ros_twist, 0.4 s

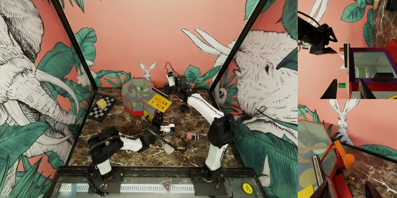R 522 -78 256, 79 35 -50, 40 -92 0, 54. L 311 -24 197, 93 -37 -1, -1 0 -100, 32. Camera -122 58 874, 65 0 -76, 1 -100 1

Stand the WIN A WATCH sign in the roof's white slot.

right_twist: {linear: {x: 0.000, y: 0.000, z: 0.000}, angular: {x: 0.00, y: 0.00, z: 0.00}}
right_gripper: {position: 0.055}
left_twist: {linear: {x: 0.089, y: -0.025, z: -0.002}, angular: {x: 0.01, y: 0.00, z: -0.01}}
left_gripper: {position: 0.034}
